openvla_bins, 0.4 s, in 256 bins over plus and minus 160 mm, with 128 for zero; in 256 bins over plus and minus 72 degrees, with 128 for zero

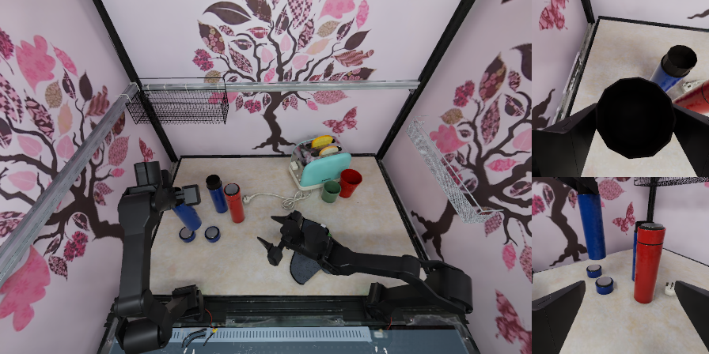R 5 176 733, -84 -27 48, 52 -66 54, 86. L -300 66 708, -10 0 99, 98 -14 10, 59. Camera 881, -1 -63 -77

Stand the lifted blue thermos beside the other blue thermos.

128 128 128 128 128 128 255 124 129 128 128 126 126 130
